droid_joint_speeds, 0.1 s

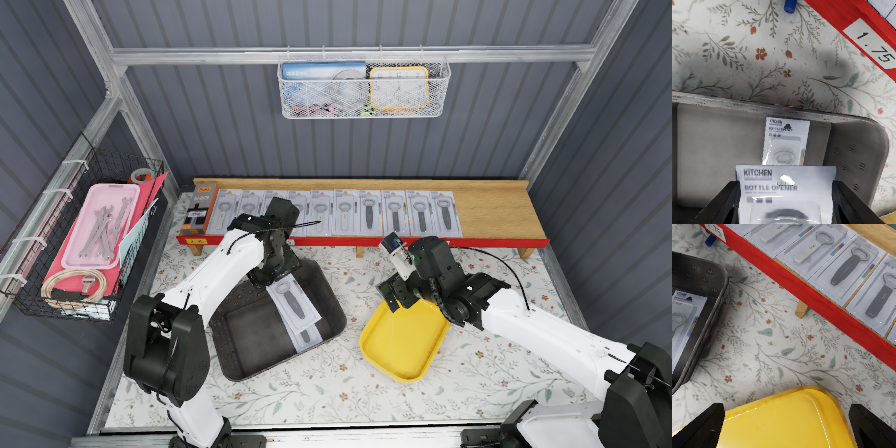R joints 36 78 55 -21 5 -5, 321 -83 171, 61 36 -71, 60 -80 11, 89. L joints -21 100 83 -62 -9 -54, 350 193 135, 23 6 -97, 54 -83 8, 67. Camera -107 54 902, 62 -1 -78, -2 -100 -1

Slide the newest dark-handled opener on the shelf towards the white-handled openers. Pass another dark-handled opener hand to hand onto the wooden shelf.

[0.44, -0.03, -0.05, -0.04, 0.24, 0.02, 0.05, -0.28, 0.31, 0.35, 0.05, -0.06, -0.50, 0.42]
